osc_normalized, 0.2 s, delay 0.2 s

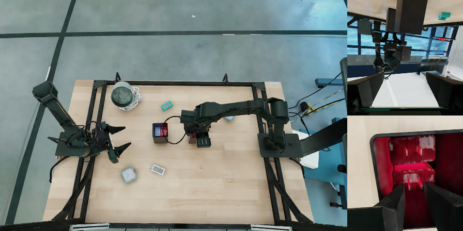R 43 -99 81, 0 0 -100, 100 6 0, 20. L -10 243 181, 40 -92 -6, 91 40 -14, 80. Camera -302 38 1056, 41 -1 -91, 0 -100 1

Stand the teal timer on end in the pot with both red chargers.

[0.000, -0.002, 0.070, 0.000, 0.000, 0.000, 0.52, 0.000, 0.000, 0.000, 0.000, 0.000, 0.000, -1.00]
